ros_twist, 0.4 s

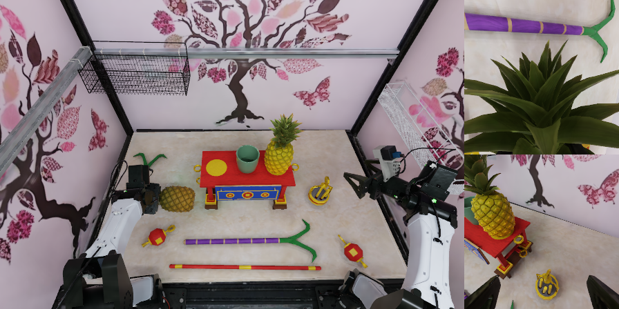R 295 -324 300, 80 49 -34, 52 -85 0, 91. L 313 349 105, 50 10 -86, 86 -10 49, 39. Camera -118 65 880, 63 -1 -77, -1 -100 0

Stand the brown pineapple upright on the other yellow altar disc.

right_twist: {linear: {x: 0.000, y: 0.000, z: 0.000}, angular: {x: 0.00, y: 0.00, z: 0.00}}
right_gripper: {position: 0.092}
left_twist: {linear: {x: 0.020, y: -0.019, z: 0.077}, angular: {x: 0.48, y: -0.07, z: -0.53}}
left_gripper: {position: 0.000}
